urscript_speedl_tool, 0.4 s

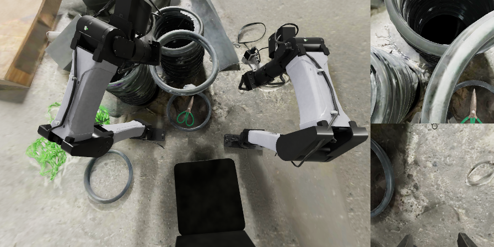R 247 537 286, -22 97 12, 92 17 35, 47. L -134 409 347, 10 82 56, 98 1 -18, 23. Camera 717, -4 98 21, 100 4 0

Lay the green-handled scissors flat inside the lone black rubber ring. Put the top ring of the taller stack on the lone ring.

speedl(in_tool([-0.001, -0.003, 0.002, 0.00, -0.01, 0.01]), a=5) # right
rq_move(123) # right
speedl(in_tool([-0.221, 0.071, 0.105, -0.13, -0.01, 0.20]), a=5) # left
rq_move(255) # left
